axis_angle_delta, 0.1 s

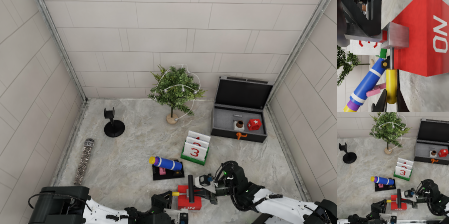R 141 -52 110, 2 92 -39, -100 2 -1, 18. L 134 39 81, 76 -50 -43, -49 0 -87, 15. Camera -129 54 922, 65 -1 -76, 0 -100 1

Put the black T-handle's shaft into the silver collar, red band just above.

right gripper: 0.3
left position: 0.0 -0.6 0.0; rotation: -0.78 0.60 0.20 0.3; gripper: 0.0
